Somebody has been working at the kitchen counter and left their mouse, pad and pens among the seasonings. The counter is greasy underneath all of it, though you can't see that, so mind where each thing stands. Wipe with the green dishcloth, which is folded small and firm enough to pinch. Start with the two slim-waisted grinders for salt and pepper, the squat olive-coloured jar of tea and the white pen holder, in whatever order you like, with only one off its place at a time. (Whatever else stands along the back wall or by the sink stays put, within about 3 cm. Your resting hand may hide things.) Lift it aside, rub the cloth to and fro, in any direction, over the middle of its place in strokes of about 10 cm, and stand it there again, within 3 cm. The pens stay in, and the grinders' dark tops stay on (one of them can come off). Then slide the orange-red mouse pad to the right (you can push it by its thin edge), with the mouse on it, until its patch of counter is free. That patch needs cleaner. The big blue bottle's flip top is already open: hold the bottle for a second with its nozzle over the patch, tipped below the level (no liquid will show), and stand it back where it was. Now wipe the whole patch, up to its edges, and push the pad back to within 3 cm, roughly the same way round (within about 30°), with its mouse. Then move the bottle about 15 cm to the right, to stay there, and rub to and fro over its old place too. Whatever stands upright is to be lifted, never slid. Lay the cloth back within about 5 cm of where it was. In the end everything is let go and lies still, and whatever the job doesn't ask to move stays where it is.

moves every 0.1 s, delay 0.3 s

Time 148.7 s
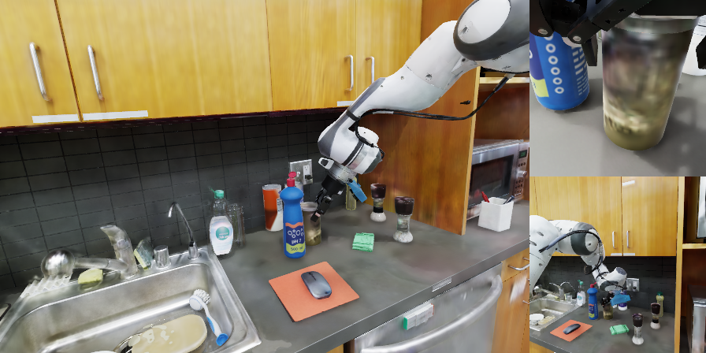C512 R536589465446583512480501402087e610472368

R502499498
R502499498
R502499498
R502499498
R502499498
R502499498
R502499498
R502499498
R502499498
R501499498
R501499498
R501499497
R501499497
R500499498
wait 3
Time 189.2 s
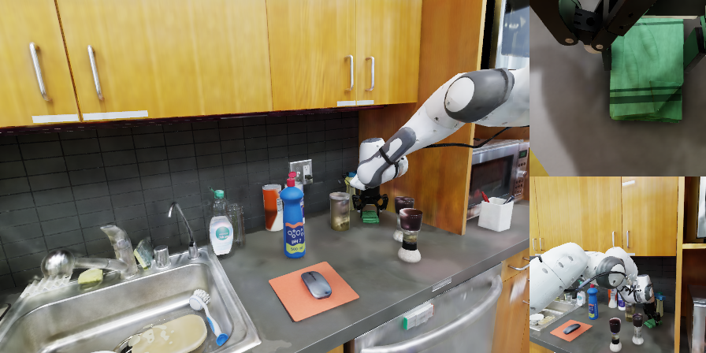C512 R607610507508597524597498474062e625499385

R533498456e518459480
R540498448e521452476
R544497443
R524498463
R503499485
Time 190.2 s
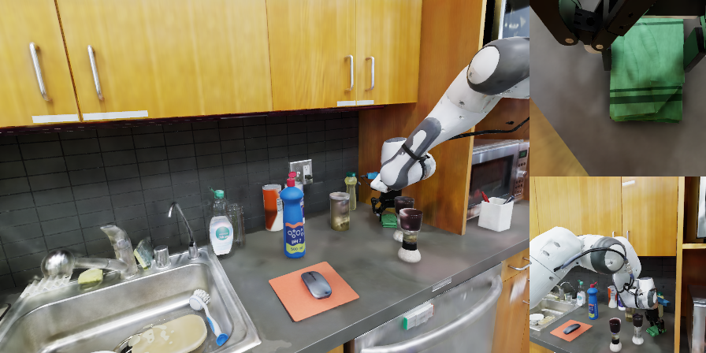C512 R620610493507597523596499473062e632486380

R473502537502503501490
R472504537502503502490
R472506537502503502490
R486505521502503502490
R500503505502503502490
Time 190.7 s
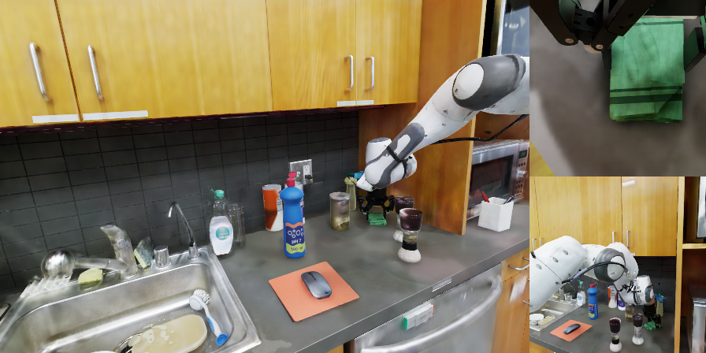C512 R610610502508597523597497475062e627493383

R515503487502503503490
R526502474501503502490
R529501470501503502490
R535500461500503502490
R536498456
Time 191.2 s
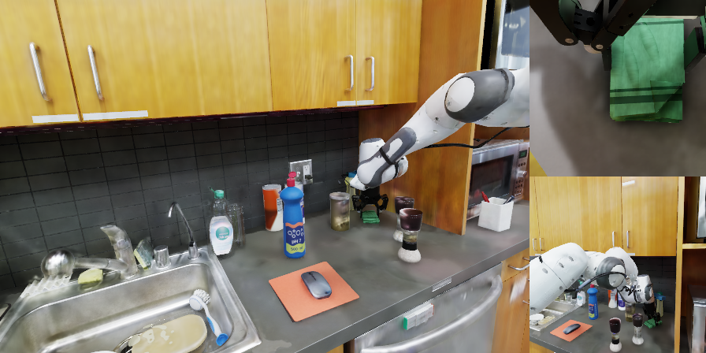C512 R607610506508597524597498475062e626498385

R531496458
R530495458
R528494459
R513496476
R499497494
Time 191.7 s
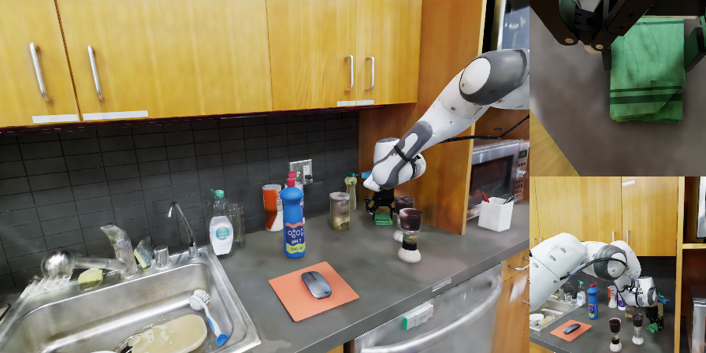C512 R618610497507597523596499473062e631490382

R483496512
R472497525503499500490
R472497529
R470499536
R469501541503502500490
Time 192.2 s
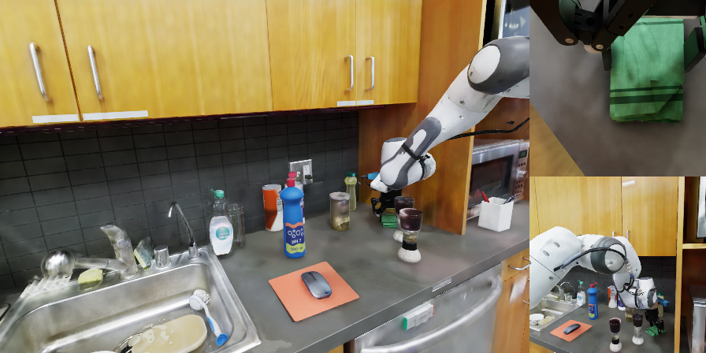C512 R620610492507597522596499473062e632486380

R474502538503503500490
R473504539503503501490
R473505538502503501490
R488504522502503502490
R501505505502503502490
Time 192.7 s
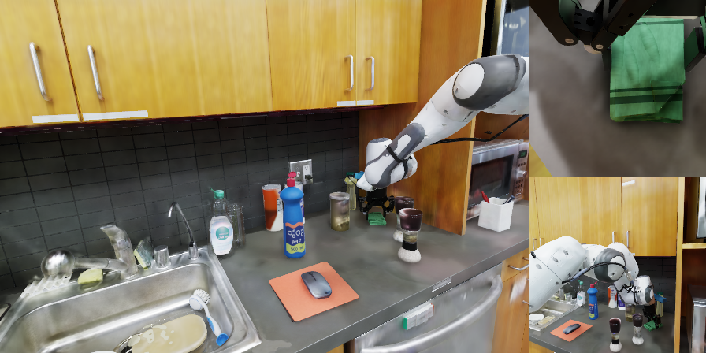C512 R610610501508597523597498475062e627493383

R516506487502503502490
R527504474501503502490
R529504470501503502490
R533502463500503501490
R532504462
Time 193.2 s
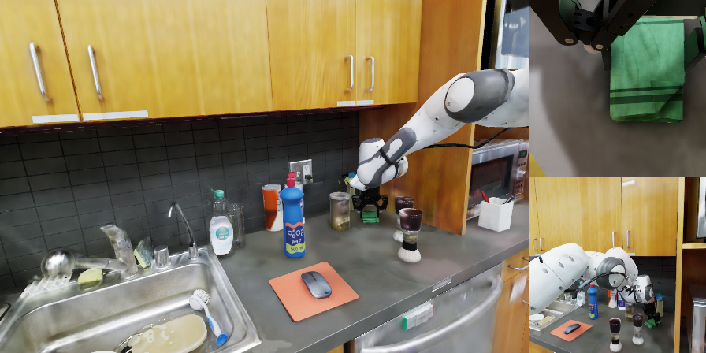C512 R607610506508597524597498475062e625499385

R528503462
R528504461e515467484
R528504461e515467484
R528503461
R521500467
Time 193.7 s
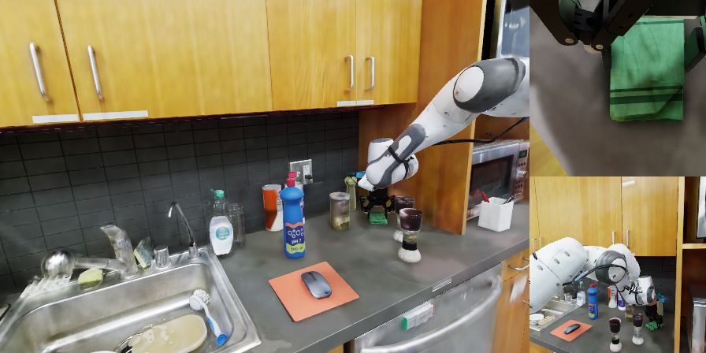C512 R613610502507597524596499474062e629493383

R515498473
R512498477
R511498480
R511498482
R512498483
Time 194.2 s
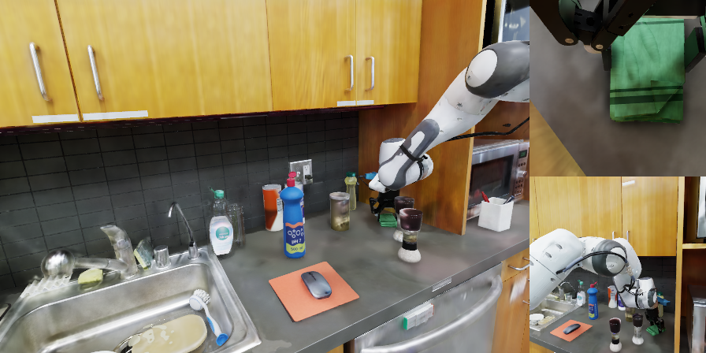C512 R620610494507597523596499473062e633487380

R510498486
R508498488
R507499490
R506498492
R506498493
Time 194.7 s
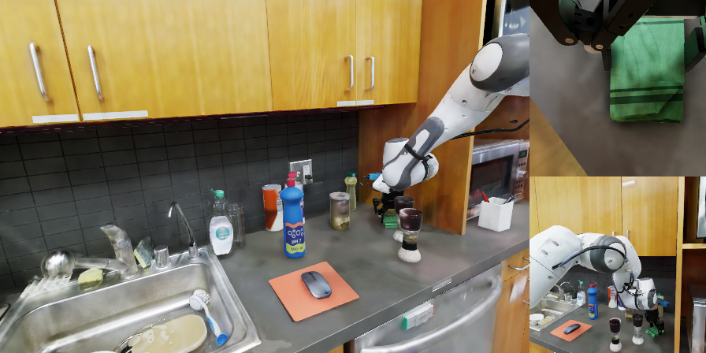C512 R622610490507597522596499473062e634484379

R500500500500500500490
hold
hold
hold
hold
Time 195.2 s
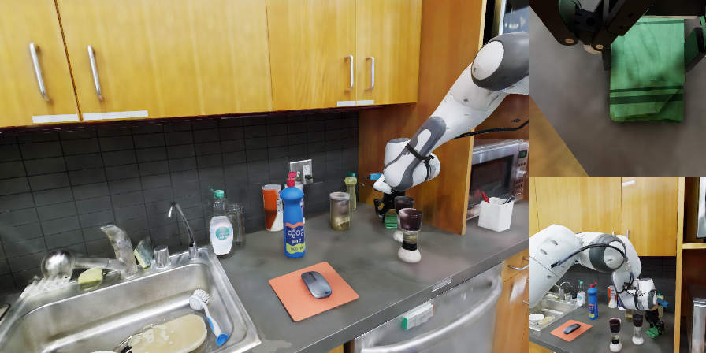C512 R623610489507597523596499473062e634484378

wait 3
R499493502
R499485503
R496474503501500500490
R494464504502501500490
R485451500506502499490
R477442494509503498490
R467435485512504497490
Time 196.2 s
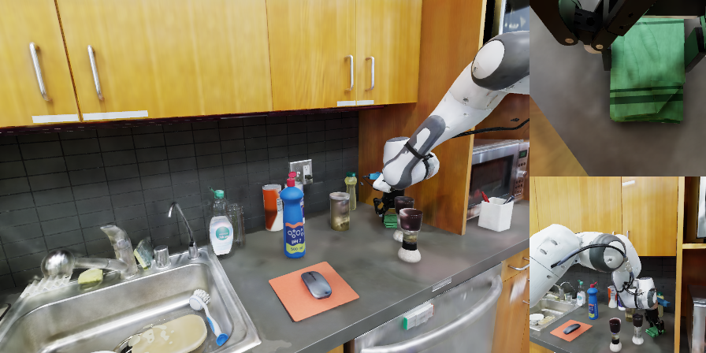C512 R622610489508597522596498473062e634484378

R460432478514504497490
R456435470514503497490
R456440464513501498490
R457455456509497500490
R459468451505494502490
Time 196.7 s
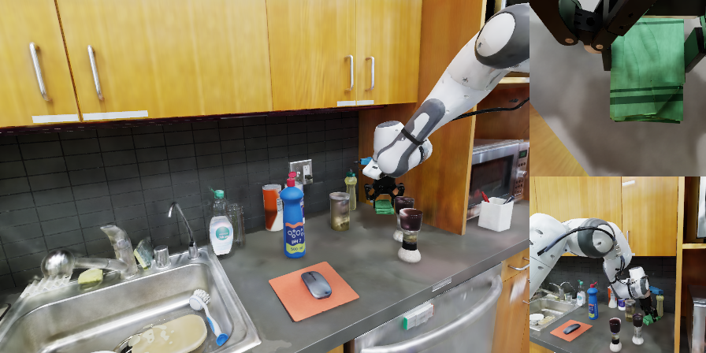C512 R611592489512594531596498471062e628473371

R461487446499490503490
R461500443495486504490
R458512444492484504490
R455519447491483505490
R450524459492484505490
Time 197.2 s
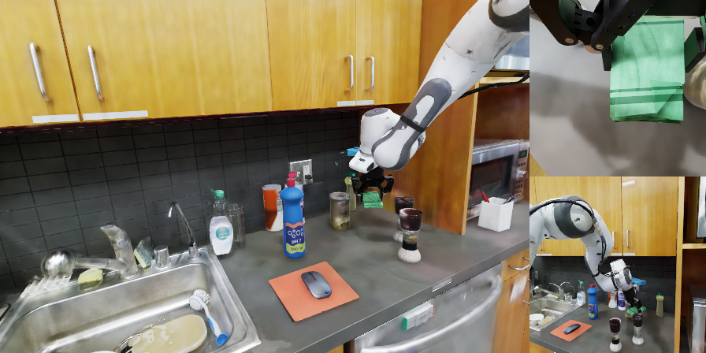C512 R596581477512592536597497475062e621462359

R446528470493486505490
R441531486496490505490
R437536498499493504490
R441534509501496504490
R446531517503498504490
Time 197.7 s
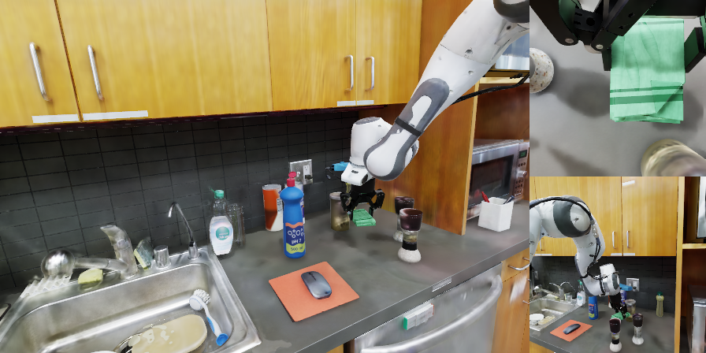C512 R577591457505597525600496495062e619461358

R464529520504499503490
R478527520504500503490
R488522518504501503490
R492518516504501503490
R492509514504501503490
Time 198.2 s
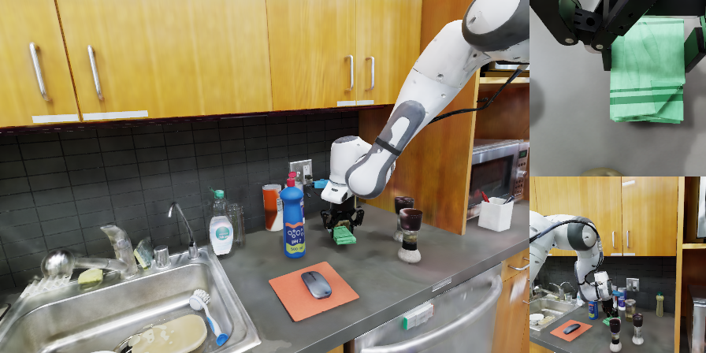C512 R560604455502598522600498501062e612470366

R492502513505500503490
R492499511504500502490
R492499510504500502490
R493499509504500503490
R493499509503500503490
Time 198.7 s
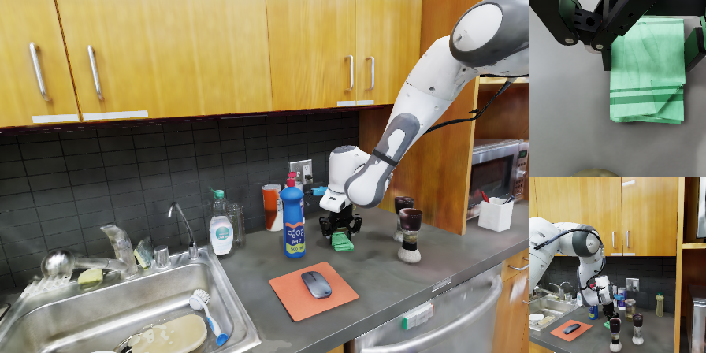C512 R559610457502597522600498500062e610474369

R494499507503500502490
R496499505
R497499503
R498500501
hold
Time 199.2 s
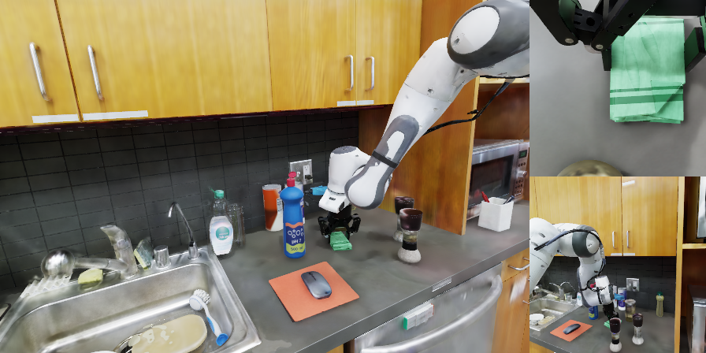C512 R558610458501597525600499500062e609475370

hold
hold
hold
R501500500500500500525
R501500500500500500525
R501500500500500500525
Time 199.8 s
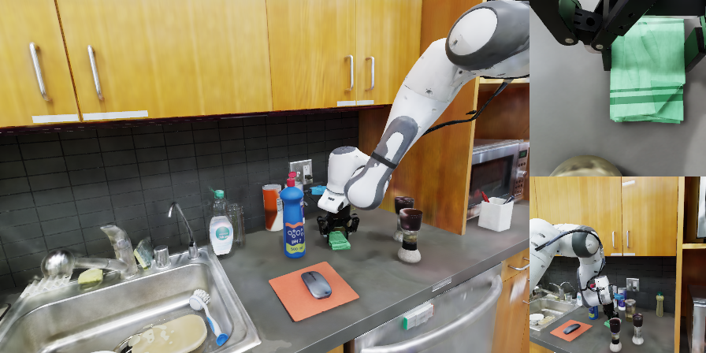C512 R557610459500597526600500500062e609475370

R501500500500500500518
R501499500500500500509
hold
hold
hold
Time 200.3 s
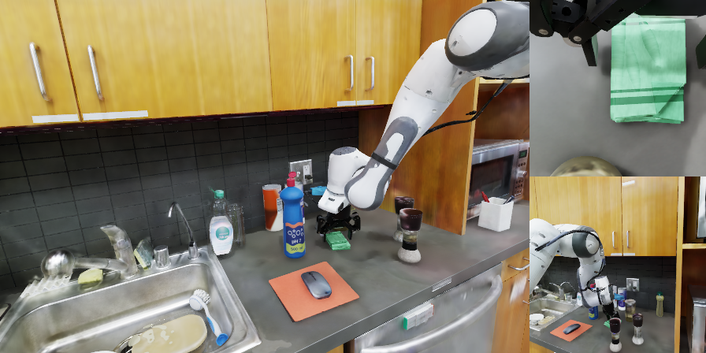C512 R557611459500597526600500500087e609475370

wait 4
R500490499
R500482499
R503472495500502500500
R505466490500503500500
R513463473502508499500
R521463457503512499500
R527463442506516498500
R531462435508518497500
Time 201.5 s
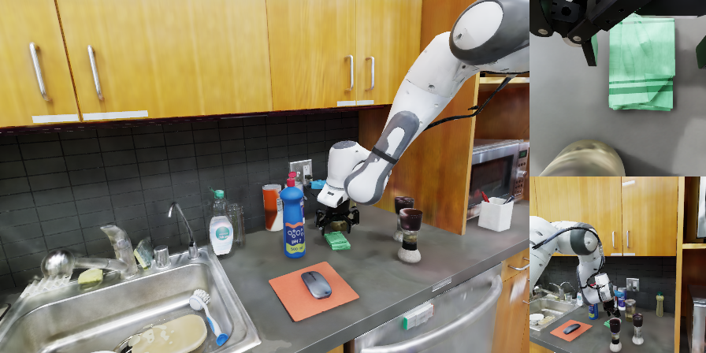C512 R557604461499596529600501499087e609472367

R530464435508517498500
R528466438507517499500
R527469441507517499500
R527472442507517498500
R528477446507517497500
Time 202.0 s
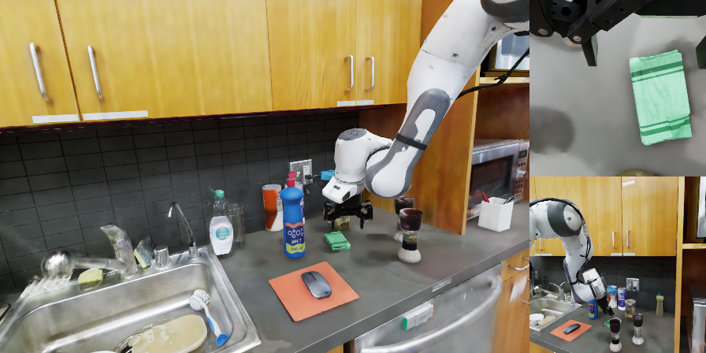C512 R564593446508593536598500480087e610459353

R528481450507516496500
R536487457508514495500
R544491462509512494500
R558495466511511493500
R569497467513510492500
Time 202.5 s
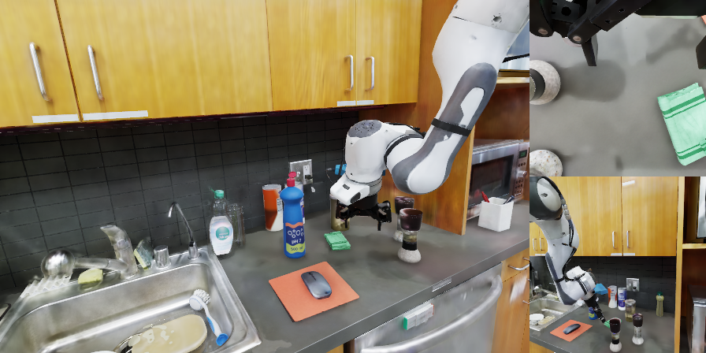C512 R570587429516589542592501462087e613450338

R565497471513508493500
R557495475511507494500
R537493484507504497500
R522491491505503498500
R512490496503502499500
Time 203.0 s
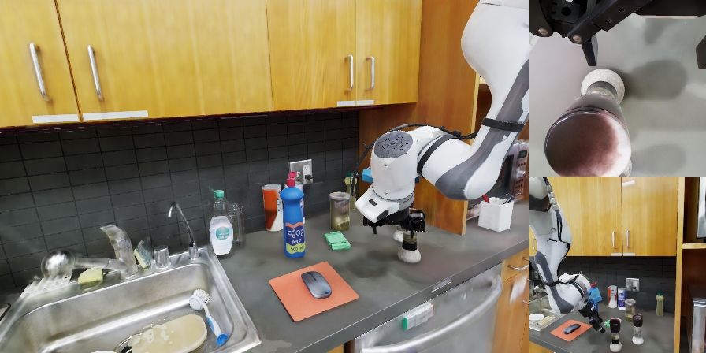C512 R589588418529581551587499451087e618447330

R509491498502501498500
R508492499
R508493498
R506494498
R504495498
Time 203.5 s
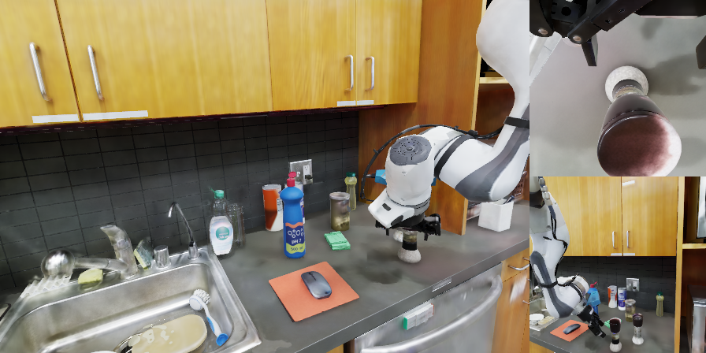C512 R594588415531579553586500449087e620446327

R502497499
hold
hold
hold
hold
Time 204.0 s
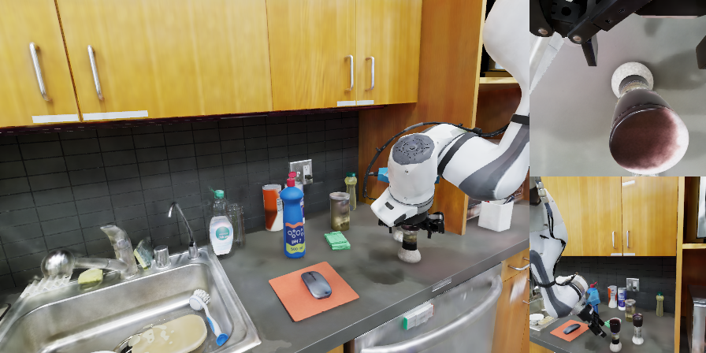C512 R596586414533578554585500448087e621445325

hold
R501506504
R504510508
R509521516
R512531524
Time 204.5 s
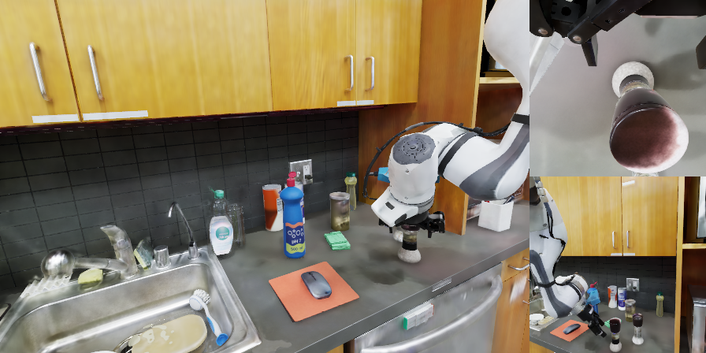C512 R596586414533578554586499449087e621445325

R511538529
R509543531499501503500
R505539527499501504500
R502534522499501504500
R498525515499501504500
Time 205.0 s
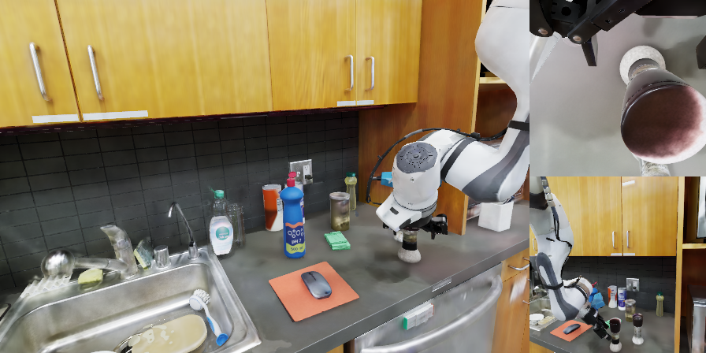C512 R602590419535576555586497449087e620447330

R495518510499501504500
R494513506499501504500
R495510504499500504500
R495509503499500504500
R496509503499500504500
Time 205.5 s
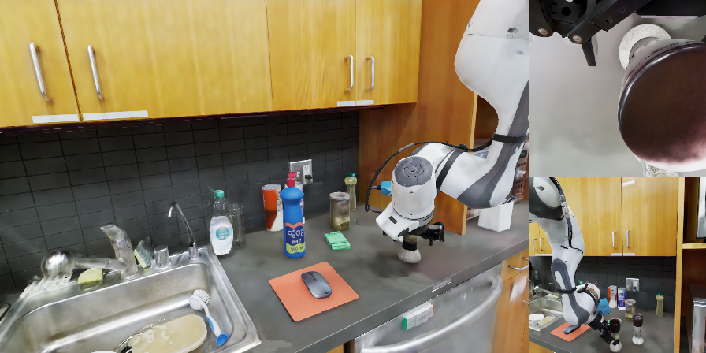C512 R604598424535576555586497449087e616451340

R497508503499501503500
R498507502
R498504501
R498502500
hold
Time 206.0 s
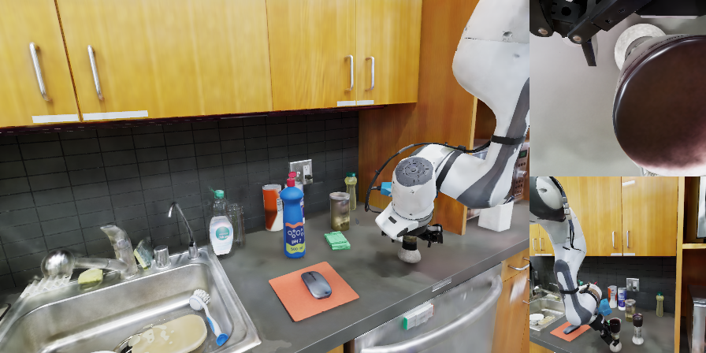C512 R604599425533578554586499449087e616452342

R499498500
R499498499
R499498499
R500498499
R501498499
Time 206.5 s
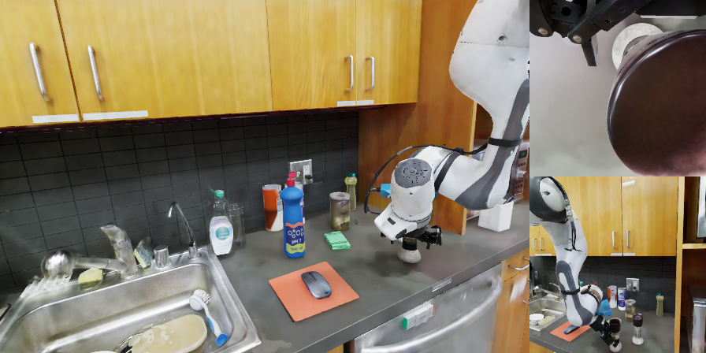C512 R603601425532578553586500449087e615452343

R501498500
R501498500
R501498500
R501498500
R501498499
R501498499
R501498499
R501498499
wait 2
R501500498
R501500498
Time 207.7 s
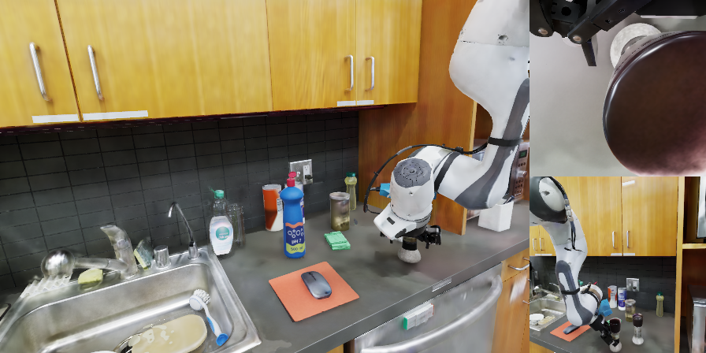C512 R603600426532578554586500449087e615452343

hold
hold
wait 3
R501500500500500500460
R501500500500500500460
R501500500500500500460
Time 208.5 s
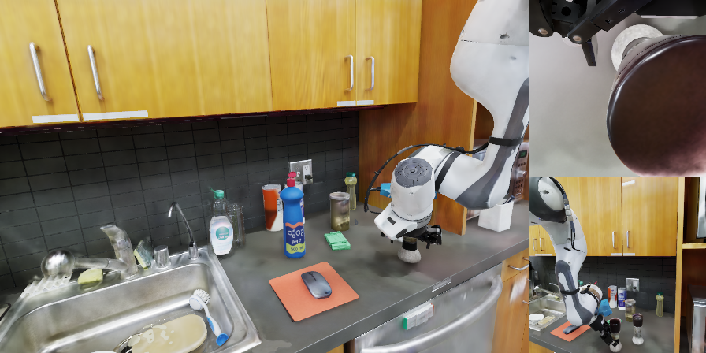C512 R603600425532578554586500449087e615452342

R501500501500500500460
R501500501500500500460
R500500501500500500460
R500500501500500500460
R500500500500500500461
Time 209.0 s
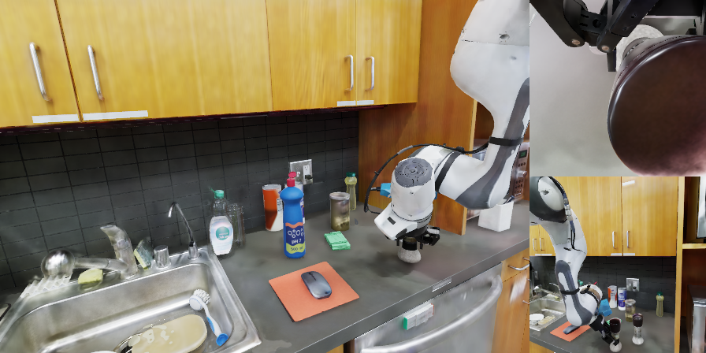C512 R603600425532578554586500449050e615452342

R500500501500500500461
R500500501500500500461
hold
hold
hold
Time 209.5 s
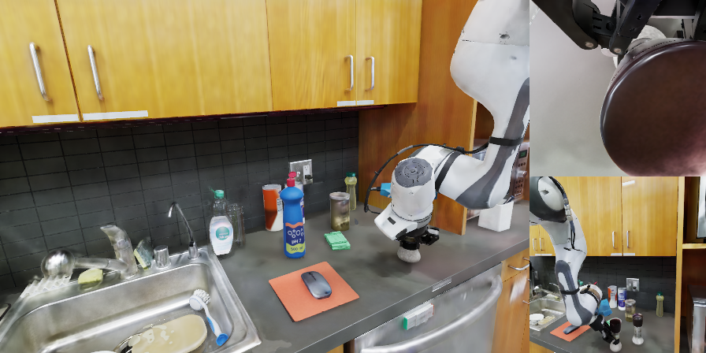C512 R603600425532578554586500449039e616452342

hold
R500494501
R500489501
R499481501
R499474502
R495471510
R491471517
R484471531
R477472543
R472472556
R469474564
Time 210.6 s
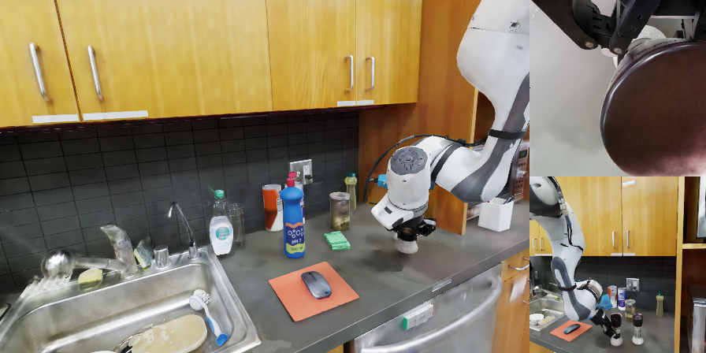C512 R602593428533578553585500448039e617450339

R474479571
R479485575
R491491578
R499495579
R508500579
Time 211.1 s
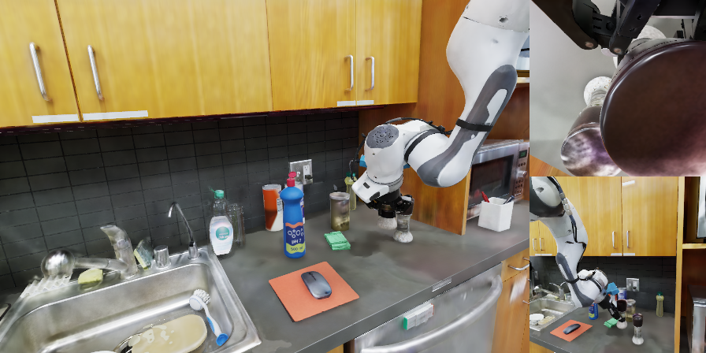C512 R595581447532578554585501448039e616451341

R513504579
R518512578
R520519576
R522531572499497501490
R522541568499496501490
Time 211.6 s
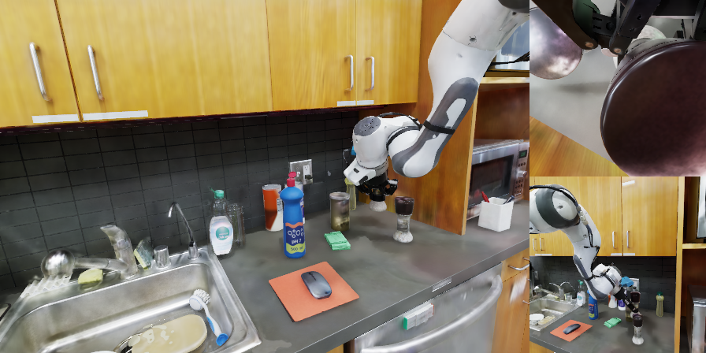C512 R600576472534577554585499447039e615458352

R519546559500495502490
R516548552500494502490
R508544540500495502490
R502539531501495501490
R495531522501496501490
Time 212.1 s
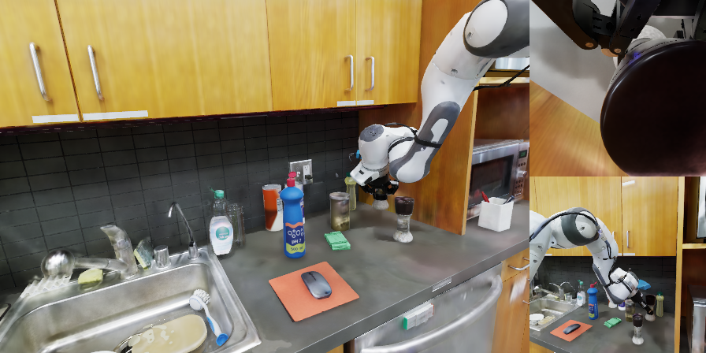C512 R612584492534578553585498448039e617469366

R492526516501496500490
R491522512501497500490
R492520510502497500490
R492516509502497500490
R493512509502497501490
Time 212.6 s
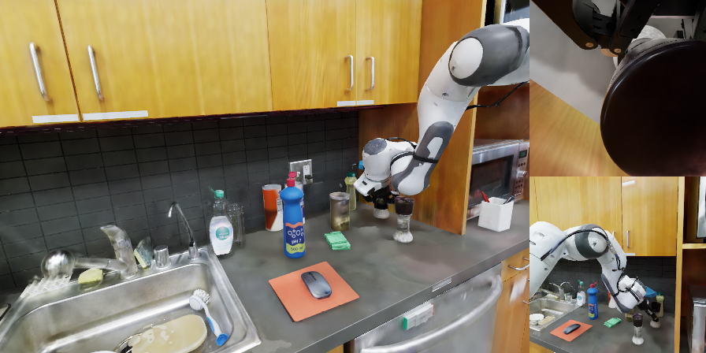C512 R616596498532579553586499450039e618479375

R493509508502498501490
R493507508502498501490
R493506508
R493507507
R494507506
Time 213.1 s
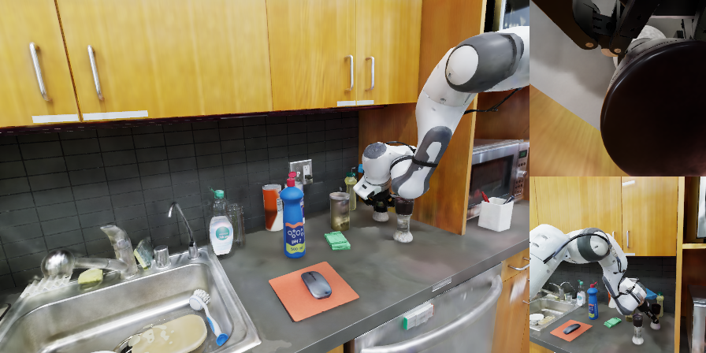C512 R616599499532579553587498450039e618481376

R496506504
R497503503
R499502501
hold
R501501498
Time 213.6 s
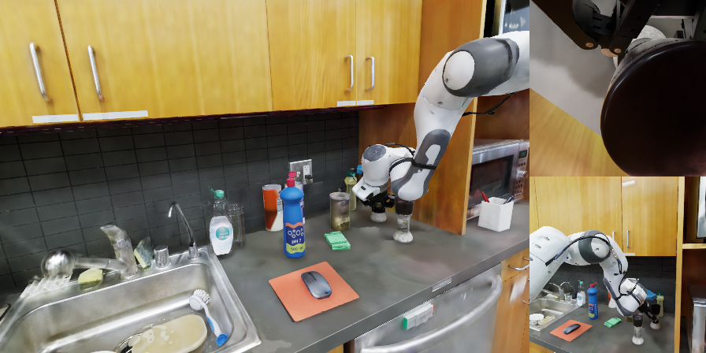C512 R614600501530578555588500452039e617483377

R501501498
R501502498
R501501498
R501501498
R501501498
R501501498
R501501498
R501501498
R501501498
R501501498
R501501498
R501501498
R501501498
R501501498500500500540
R501501498500500500540
R501501498500500500540
R500500499500500500540
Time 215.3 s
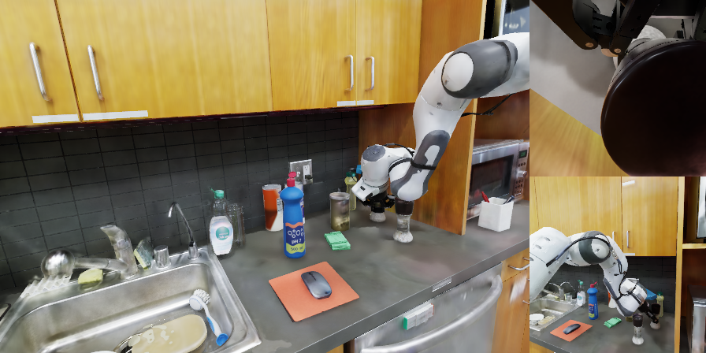C512 R614600501530578555588500452039e617483377

R498497501501500500531
R498497502501500500522
R498497502501500500513
R498497502
R499497502
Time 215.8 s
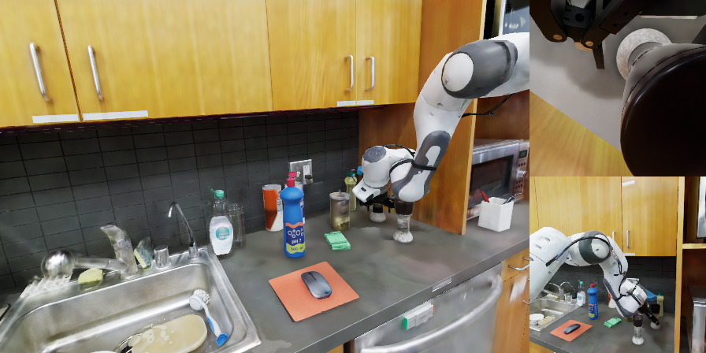C512 R615601500530578554587500452078e617483377

R499497502
R499497502
R499498501
hold
hold
hold
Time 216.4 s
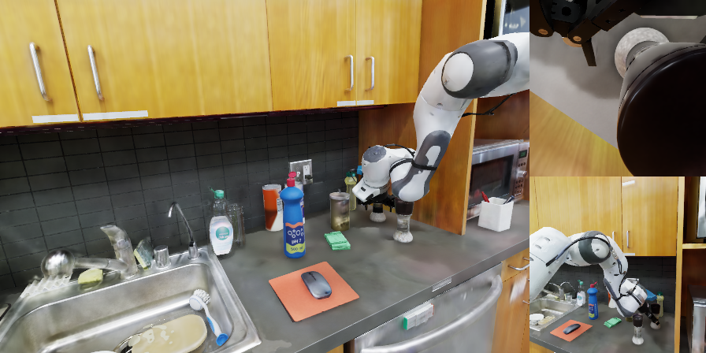C512 R614601501530578555588500452087e617483377

R498492494
R495485488
R488469474
R483457460498500499500
R476444447493498501500
R470436439488497503500
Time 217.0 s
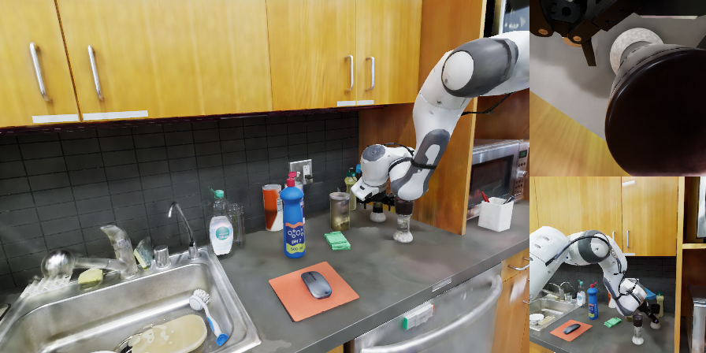C512 R612598501530577556588501452087e616481376

R462442428482498506500
R458452421479499507500
R454473414477502507500
R452490412477504507500
R450505412478507508500
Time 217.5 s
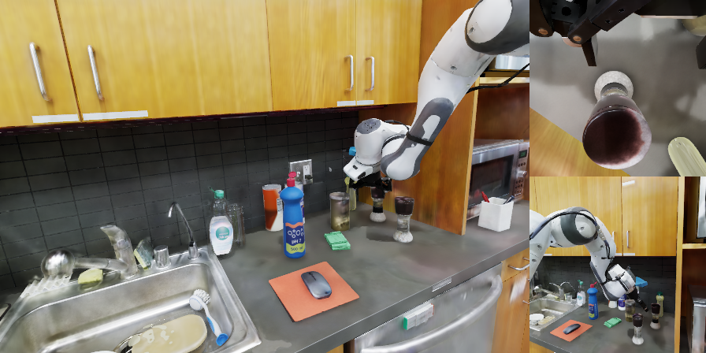C512 R599579488524582551588503454087e617466363

R449513415479510509500
R449517418481512509500
R449519420482513509500
R447520420483515510500
R446520421484516510500
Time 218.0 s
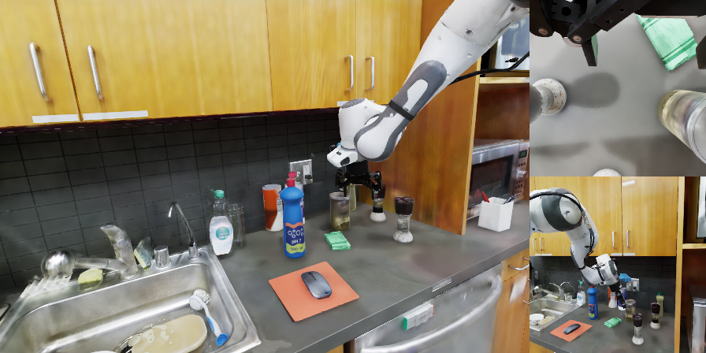C512 R578575461517594529584502446087e616457351

R446520422485517511500
R446520423485517511500
R445520425486517511500
R443520427487517512500
R439521430488517513500
